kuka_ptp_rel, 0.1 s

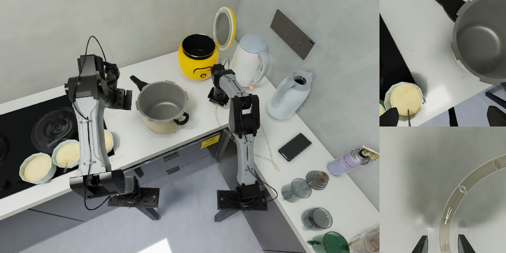R joints 12 137 115 -61 6 37, 485 -145 26, 13 -7 -99, -42 -91 1, 32. L joints 12 77 97 -83 5 12, 278 272 306, 47 0 -88, -2 -100 -1, 92. Camera -168 10 934, 49 -1 -87, 3 -100 2

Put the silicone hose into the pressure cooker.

R: PTP_REL {A1 0.00, A2 0.13, A3 -0.32, A4 0.35, A5 -0.01, A6 -0.02}
R: GRIP(32.6)
